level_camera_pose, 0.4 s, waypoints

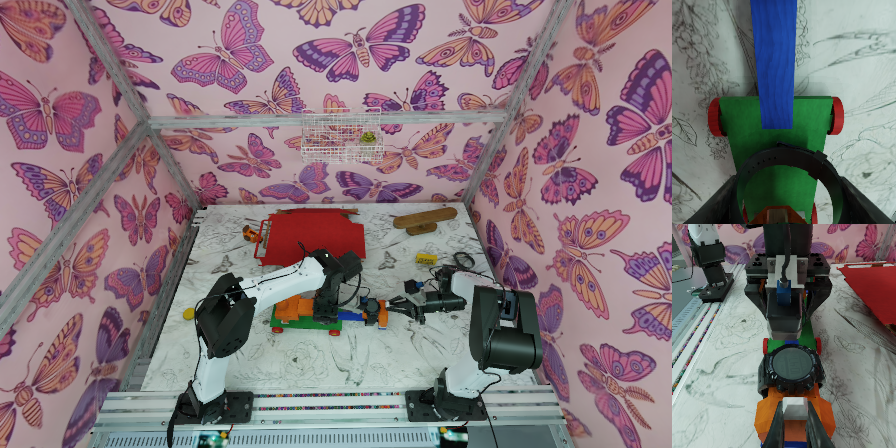R 145 782 339, -95 31 4, 5 1 100, 15. L -37 826 342, -3 100 -3, -7 -3 -100, 69. Camera 906, -1 77 63, 100 1 0
R536695335405531504505501600015 L491706335497600497493497400069

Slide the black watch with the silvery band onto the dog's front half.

R536695335405531504505500600014 L487704337499600501494501400029
